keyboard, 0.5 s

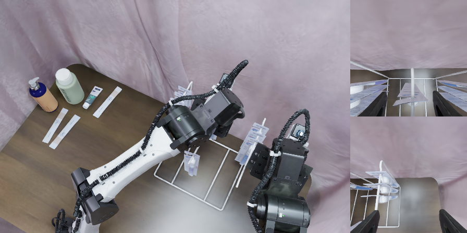R 247 731 235, 33 71 62, 88 0 -47, 79. L 110 770 380, 31 73 61, 88 1 -47, 63. Camera 1063, 0 91 43, 100 0 0

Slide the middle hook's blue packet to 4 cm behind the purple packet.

R> f1 L> a3 f3 s2 k1 j1 x6
